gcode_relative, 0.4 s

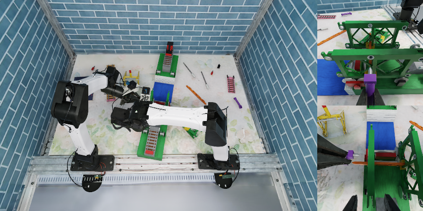R 205 45 188, 70 -12 -71, -17 -99 0, 36. L 289 83 136, -17 -91 -38, -98 19 0, 9. Camera -171 13 890, 49 -3 -87, -1 -100 2

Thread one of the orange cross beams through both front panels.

T1 G91 G1 X-0.6 Y-0.3 Z-0.9 A0.0 B-0.3 C-0.1 S35.7
T2 G91 G1 X0.0 Y0.0 Z0.0 A0.0 B0.0 C0.0 S0.0
